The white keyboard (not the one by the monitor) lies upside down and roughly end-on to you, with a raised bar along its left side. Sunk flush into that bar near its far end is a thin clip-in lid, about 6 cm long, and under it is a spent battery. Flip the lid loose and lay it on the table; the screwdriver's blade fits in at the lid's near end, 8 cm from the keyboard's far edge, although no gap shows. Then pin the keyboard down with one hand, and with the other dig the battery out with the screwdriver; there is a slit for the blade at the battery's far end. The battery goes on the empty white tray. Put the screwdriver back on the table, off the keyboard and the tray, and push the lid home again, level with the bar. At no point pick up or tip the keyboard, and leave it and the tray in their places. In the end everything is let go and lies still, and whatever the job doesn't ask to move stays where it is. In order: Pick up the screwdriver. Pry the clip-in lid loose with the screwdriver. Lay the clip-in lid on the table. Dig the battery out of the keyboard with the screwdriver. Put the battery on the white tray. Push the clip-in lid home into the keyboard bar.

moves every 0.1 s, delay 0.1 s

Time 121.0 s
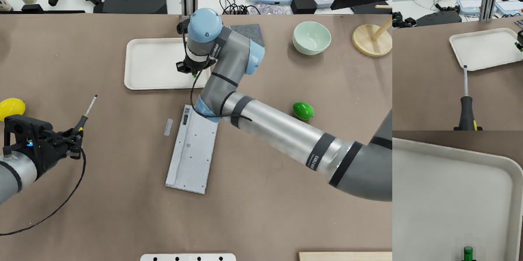C570 R504695379493597525596500527009 L426662308518572567597500475024

hold
L500511501
L501537502
L502571503
L501599502
L500609500
L499596498
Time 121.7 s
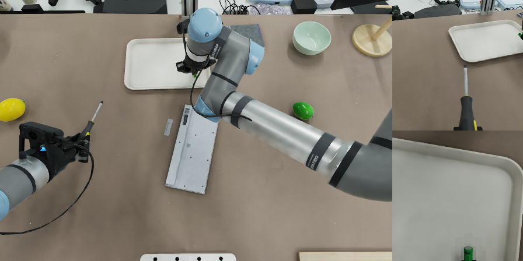C570 R504695379493597525596500527009 L426676309518572567597500474024

L498569498
L498542498
L499523499
L499511499
L500505500
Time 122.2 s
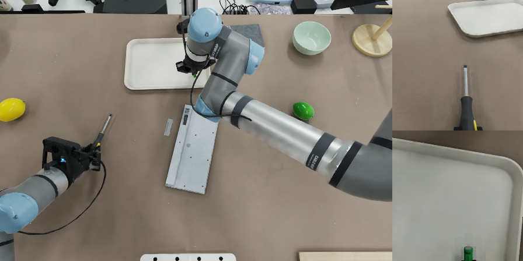C570 R503695379493597525596500527009 L426695308518572567597500474024

L500503500
hold
hold
hold
hold
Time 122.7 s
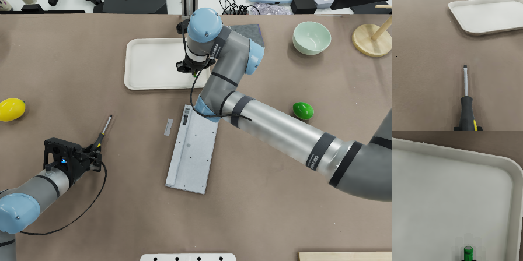C570 R503695379493597525596500527009 L426696308518572567597500475024

R500502500 L500501500
R500504500 L500502500
R500506500 L500504500
R500507499 L500506500
R499506499 L500505500
R499504499 L500503500
R498503499500500500516 L500502500500500500518
R498501499500500500516 L500501500500500500518
